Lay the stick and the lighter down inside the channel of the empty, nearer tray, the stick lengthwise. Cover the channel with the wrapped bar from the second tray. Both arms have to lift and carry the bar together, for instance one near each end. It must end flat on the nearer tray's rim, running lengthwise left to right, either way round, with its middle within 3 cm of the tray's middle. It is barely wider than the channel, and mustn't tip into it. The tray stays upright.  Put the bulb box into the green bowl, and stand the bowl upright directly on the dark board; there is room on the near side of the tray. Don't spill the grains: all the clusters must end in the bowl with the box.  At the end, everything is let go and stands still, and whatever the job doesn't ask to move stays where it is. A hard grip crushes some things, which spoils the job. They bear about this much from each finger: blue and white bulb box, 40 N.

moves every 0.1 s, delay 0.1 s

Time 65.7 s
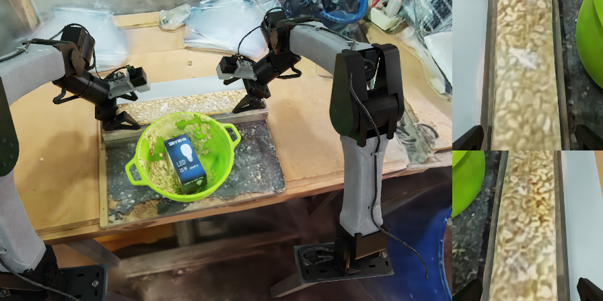C561 R510663380434575490474490596088 L452667367559580506514497401088

R501465500503502500500 L496462503508498502500
R506454499504502500500 L491450502509499503500
R512442498505502499500 L486441500509499504500
R528436495504502495500 L471440492503499507500
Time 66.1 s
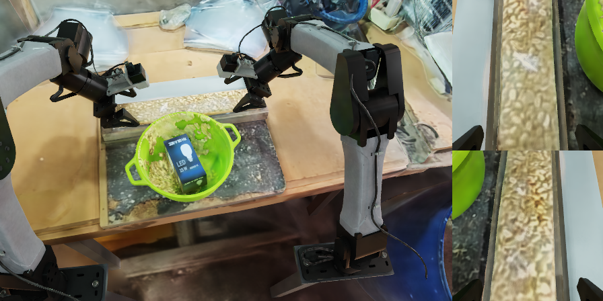C561 R510661381434575490475491596088 L452662367559580509515500401088

R542435491503502490500 L458446483498499511500
R548446487501501487500 L452457476493499512500
R547457482498500486500 L452465471491500513500
R537469480497499487500 L465473471492501511500
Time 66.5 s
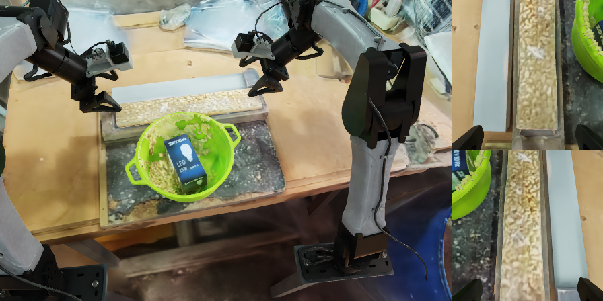C561 R520647382437578494478490597088 L442649367553584511517502401088

R528476480498498489500 L475479474493502509500
R518481483499498491500 L483486479495502506500
R513483486501498493500 L487487485497501505500
R510482490502498495500 L489488489499500504500
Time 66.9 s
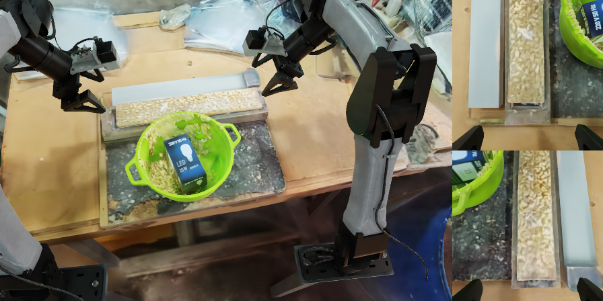C561 R526644380442581490477496597088 L437646363549587505516497401088

R509482492503499495500 L490487491500500503500
R508482493503499496500 L491487492
R508482494503499496500 L491487492
R507482494503499497500 L492487494
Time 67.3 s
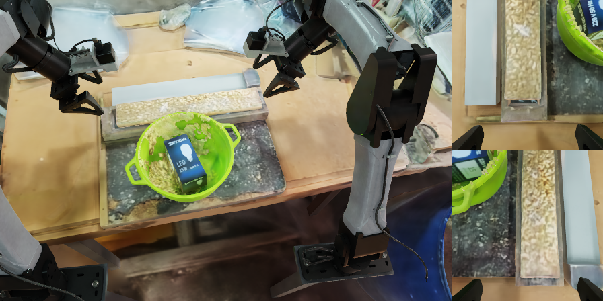C561 R527644379444582489477497597088 L436646362548588503515495401088

R505485496503500498500 L495488495
R503492497 L498491497
L500496498
R500504501
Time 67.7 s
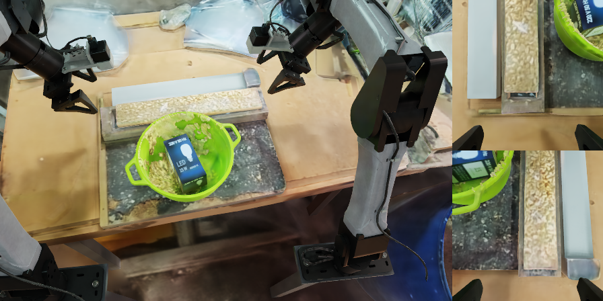C561 R528639377446584492476494597088 L434642360546589504515497401088

R499504501
R499504501
R499504501
R499504501
R499504501
R499504501
R499504501
R499504501
R499504501
R499503501
R499503501
R499503501
R499503501
R499503501
R499503501
R500503501
R500503501
R499503501
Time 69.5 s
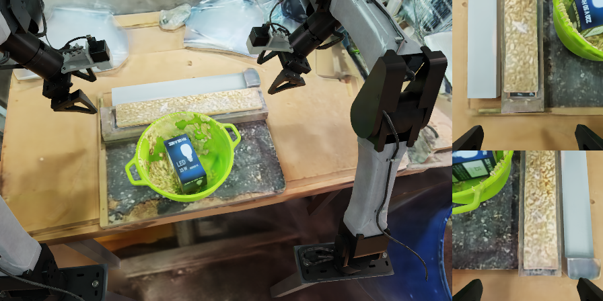C561 R528639377446584492476494597088 L434642360546589504515497401088

done
